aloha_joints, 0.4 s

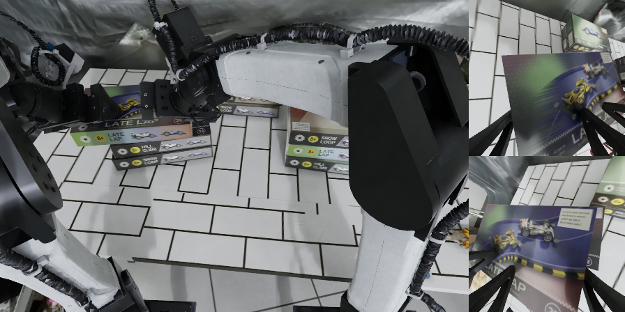R joints 43 104 85 -29 -4 28, 352 157 163, 43 51 -75, 37 -85 -36, 94. L joints 35 90 72 -52 37 27, 338 303 165, 57 -34 -75, -10 -93 35, 94. Camera -90 7 558, 64 3 -77, 4 -100 -1
[0.613, 1.562, 1.249, -0.905, 0.650, 0.474, 1.00, 0.759, 1.819, 1.477, -0.508, -0.072, 0.495, 1.00]

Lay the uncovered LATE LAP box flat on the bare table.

[0.796, 1.412, 1.125, -1.168, 0.770, 0.737, 1.00, 0.935, 1.646, 1.301, -0.421, 0.002, 0.620, 1.00]
